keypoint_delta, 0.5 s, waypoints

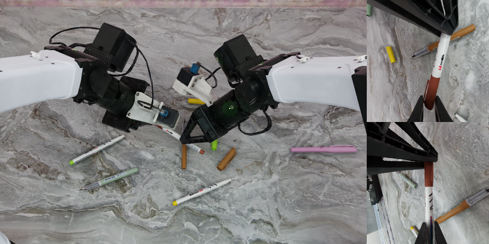R 2 656 387, -71 69 -13, 48 61 63, 9. L -79 658 437, 44 88 19, -37 36 -85, 14. Camera 724, -1 84 54, 100 1 0

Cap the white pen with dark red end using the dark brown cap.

R504498500490486487510512513 L499501501506494510495505486
